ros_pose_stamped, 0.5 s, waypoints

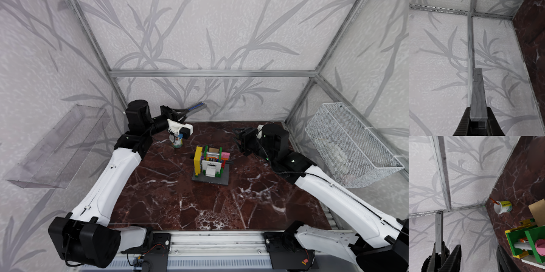R 348 -76 330, 79 51 -33, -27 -19 -94, 42. L 399 133 401, 65 -75 -14, -16 5 -99, 16. Camera -51 61 800, 64 -1 -77, -1 -100 0
right_pose: {position: {x: 0.3481, y: -0.0755, z: 0.3300}, orientation: {x: -0.720, y: 0.384, z: -0.280, w: 0.505}}
right_gripper: {position: 0.0421}
left_pose: {position: {x: 0.3991, y: 0.1326, z: 0.4005}, orientation: {x: -0.294, y: 0.696, z: -0.623, w: 0.203}}
left_gripper: {position: 0.0156}

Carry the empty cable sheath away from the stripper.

right_pose: {position: {x: 0.3194, y: -0.1142, z: 0.3214}, orientation: {x: -0.785, y: 0.349, z: -0.281, w: 0.428}}
right_gripper: {position: 0.0424}
left_pose: {position: {x: 0.4128, y: 0.2069, z: 0.4314}, orientation: {x: -0.377, y: 0.676, z: -0.592, w: 0.225}}
left_gripper: {position: 0.0000}
